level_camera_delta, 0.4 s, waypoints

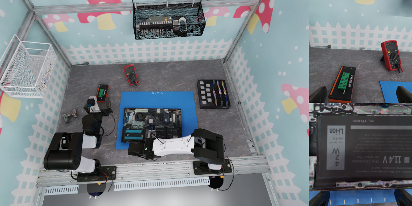R -10 923 227, 3 91 42, 100 -3 -2, 90. L -299 810 448, 1 5 100, 100 -8 -1, 94. Camera 948, 0 88 47, 100 0 0

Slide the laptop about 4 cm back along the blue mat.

R499484546515506503501 L500500500
